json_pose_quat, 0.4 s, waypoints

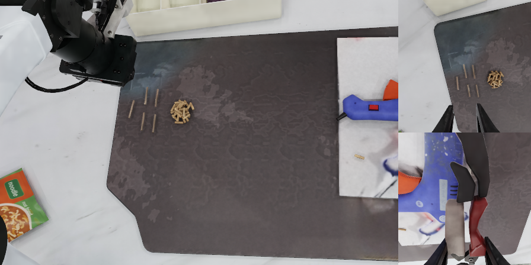R 316 -239 91, -5 -1 -100, -9 -100 2, 45. L 369 274 124, 25 -5 -97, -20 -98 0, 27. Camera 10 11 719, 39 20 -90, 7 -98 -18
{"right": {"position": [0.316, -0.239, 0.091], "rotation": [0.008, 0.999, -0.047, -0.022], "gripper": 0.045}, "left": {"position": [0.369, 0.274, 0.124], "rotation": [0.013, 0.987, -0.100, 0.127], "gripper": 0.027}}

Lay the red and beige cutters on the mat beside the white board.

{"right": {"position": [0.319, -0.289, 0.090], "rotation": [0.001, 1.000, -0.018, 0.005], "gripper": 0.000}, "left": {"gripper": 0.028}}
